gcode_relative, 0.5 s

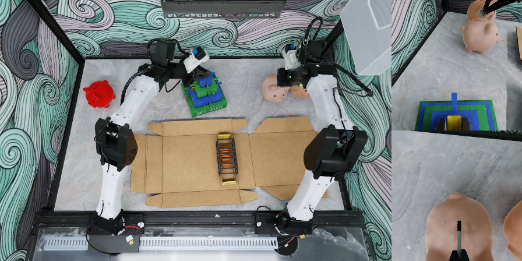R 542 -334 143, 52 5 -85, 10 -100 0, 1. L 535 -22 183, 27 -84 -47, -95 -31 2, 12. Camera 39 10 893, 35 0 -94, 0 -100 0

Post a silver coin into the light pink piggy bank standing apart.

T1 G91 G1 X-0.6 Y0.6 Z-17.7 A0.4 B0.9 C0.1 S0.0
T2 G91 G1 X0.0 Y0.0 Z0.0 A0.0 B0.0 C0.0 S0.0
